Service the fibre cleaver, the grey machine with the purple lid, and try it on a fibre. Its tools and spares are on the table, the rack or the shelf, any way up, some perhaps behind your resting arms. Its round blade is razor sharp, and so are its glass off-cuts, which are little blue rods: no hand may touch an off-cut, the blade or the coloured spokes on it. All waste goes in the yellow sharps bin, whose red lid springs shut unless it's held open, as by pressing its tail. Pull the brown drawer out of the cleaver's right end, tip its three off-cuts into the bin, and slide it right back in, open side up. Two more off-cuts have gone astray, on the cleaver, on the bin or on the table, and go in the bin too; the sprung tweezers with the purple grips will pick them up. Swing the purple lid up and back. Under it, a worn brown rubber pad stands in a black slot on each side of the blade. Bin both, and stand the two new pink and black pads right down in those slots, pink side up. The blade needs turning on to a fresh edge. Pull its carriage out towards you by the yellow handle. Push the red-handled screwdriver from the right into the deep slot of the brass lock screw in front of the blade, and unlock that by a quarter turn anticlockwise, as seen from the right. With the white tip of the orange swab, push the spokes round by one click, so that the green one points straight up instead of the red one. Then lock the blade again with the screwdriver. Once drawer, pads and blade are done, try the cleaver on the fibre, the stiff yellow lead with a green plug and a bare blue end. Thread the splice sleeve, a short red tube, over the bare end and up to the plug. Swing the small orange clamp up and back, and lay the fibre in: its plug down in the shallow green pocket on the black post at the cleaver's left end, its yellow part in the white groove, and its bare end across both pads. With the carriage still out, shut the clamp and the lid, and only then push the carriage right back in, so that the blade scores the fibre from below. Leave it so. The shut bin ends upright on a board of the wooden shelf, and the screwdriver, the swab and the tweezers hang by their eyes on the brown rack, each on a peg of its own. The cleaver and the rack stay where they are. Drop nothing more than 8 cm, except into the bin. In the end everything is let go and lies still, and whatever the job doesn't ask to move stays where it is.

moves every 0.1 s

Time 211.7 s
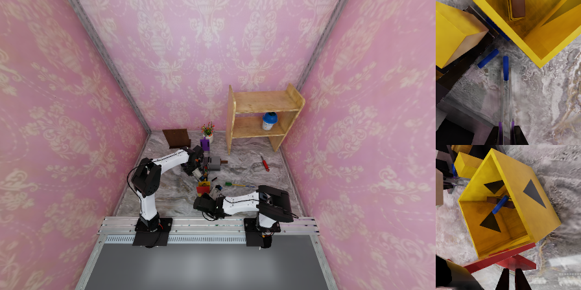C553 R474712310461574554566564460007 L456714351499600499429499430015

L503456504504500497500
L502465502504500498500
L501476500
L499488498
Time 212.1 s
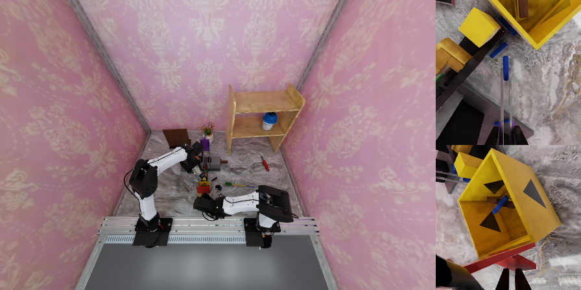C553 R474712310461574554566564460007 L457708352501600502429502430015

L499493498500500500500
L500496498
L499499497499500501500
L499501497
L499503497
L499503497
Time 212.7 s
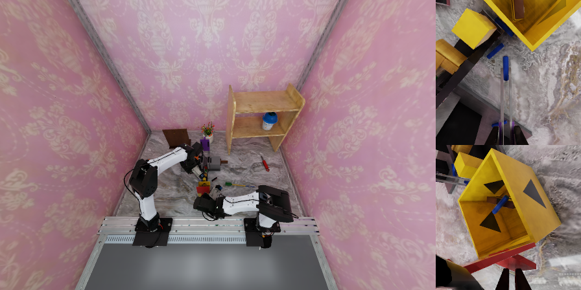C553 R474712310461574554566564460007 L456709351500600501429500430015

L500501498
hold
L501498500
L501498500
L501498500
L501498500
L501498500
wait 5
L496487502499495497500
L491475502499490494500
L489457498498483491500
